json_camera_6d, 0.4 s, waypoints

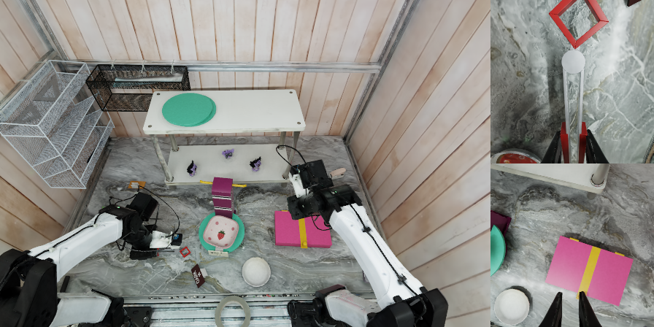R 162 133 786, -12 22 97, 97 -20 17, 17. L -299 287 834, 9 62 78, 6 77 -63, 22. Camera 882, 1 -63 -78
{"right": {"position": [0.162, 0.133, 0.786], "rotation": [-0.231, -0.954, 0.192, 0.965, -0.200, 0.170], "gripper": 0.017}, "left": {"position": [-0.299, 0.287, 0.834], "rotation": [0.993, -0.109, -0.034, 0.063, 0.775, -0.629], "gripper": 0.022}}

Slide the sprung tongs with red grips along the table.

{"right": {"position": [0.162, 0.133, 0.786], "rotation": [-0.229, -0.955, 0.188, 0.966, -0.199, 0.167], "gripper": 0.017}, "left": {"position": [-0.296, 0.298, 0.829], "rotation": [0.993, -0.092, -0.071, 0.025, 0.770, -0.637], "gripper": 0.017}}
